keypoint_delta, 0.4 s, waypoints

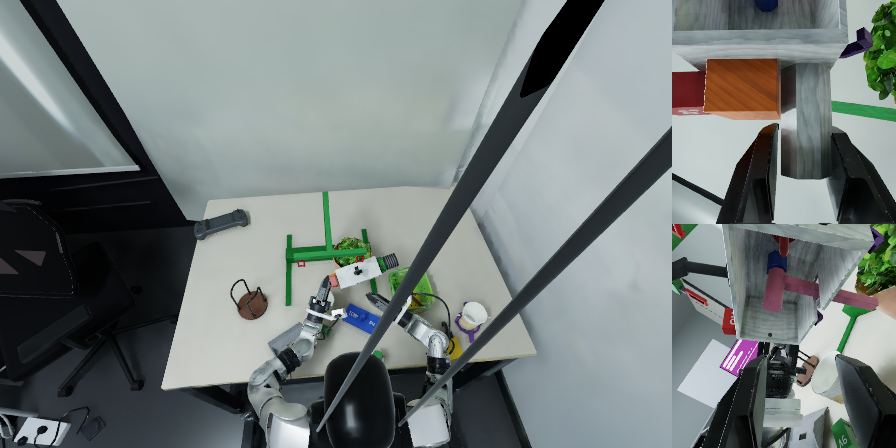R 93 846 397, -80 -8 59, 27 83 49, 40. L -32 841 451, 31 -44 84, 9 90 43, 24. Camera 1023, -1 78 62, 100 1 0

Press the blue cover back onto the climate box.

R501509511472596456507568481 L500500500498479490502522510
